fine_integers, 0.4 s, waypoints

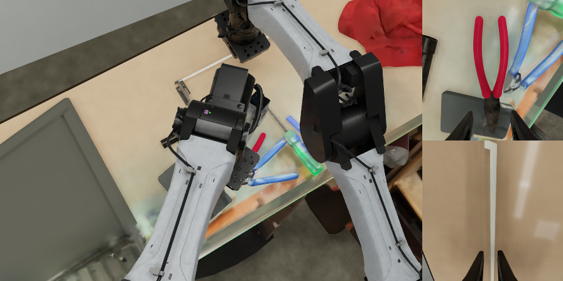R 547 -293 15, 19 -7 -98, -98 -1 -19, 17. L 332 -131 69, 6 -15 -99, -92 -40 1, 44. Camera 153 1 775, 31 -18 -94, -51 -86 0
54688,-29327,1526,-21552,21558,-2819,1748,33182,-13132,6898,25468,-16602,2009,4396

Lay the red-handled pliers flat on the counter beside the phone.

53312,-29978,6449,-21360,21534,-2408,1950,33547,-14222,2552,25591,-16451,2015,4208
